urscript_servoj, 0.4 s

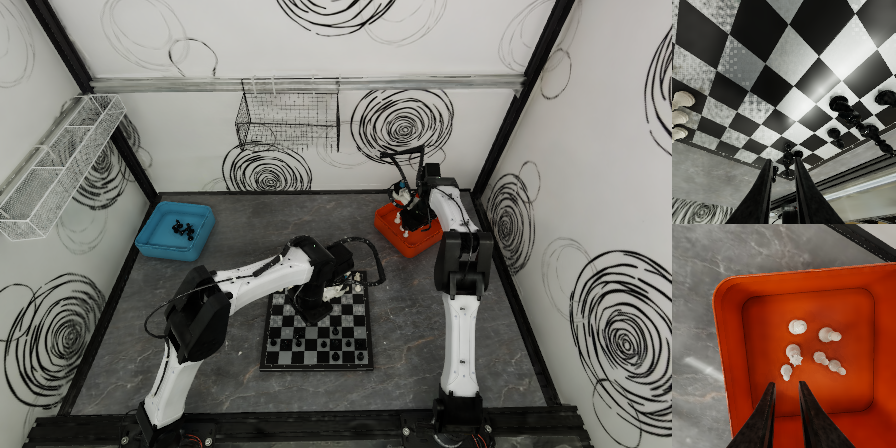R joints -3 143 129 -59 -10 -31, 551 -301 61, 30 17 -94, 49 -87 -1, 23. L joints -51 124 102 -76 -1 1, 246 5 71, -7 12 -99, -80 -60 -2, 23. Camera -135 -55 896, 64 -2 -77, -2 -100 0
servoj([-0.0494, 2.4908, 2.2499, -1.0381, -0.1817, -0.5325]) # right
rq_move(190) # right
servoj([-0.8874, 2.1623, 1.7870, -1.3272, -0.0200, 0.0236]) # left
rq_move(190) # left

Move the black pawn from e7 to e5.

rq_move(189) # right
servoj([-0.9153, 2.2988, 1.9374, -1.5607, -0.0500, 0.0950]) # left
